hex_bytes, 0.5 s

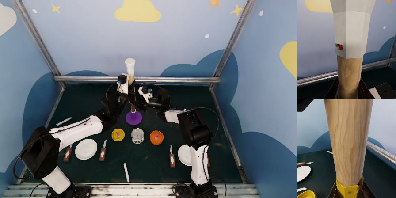R -72 692 565, -97 4 24, 24 2 97, 33. L -76 551 564, 32 -6 95, 95 2 -32, 32. Camera 885, 2 77 64, 100 -2 0

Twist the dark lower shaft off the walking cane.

7FF7F67FD800800800C5585C7BC8097847ED7EFFFF
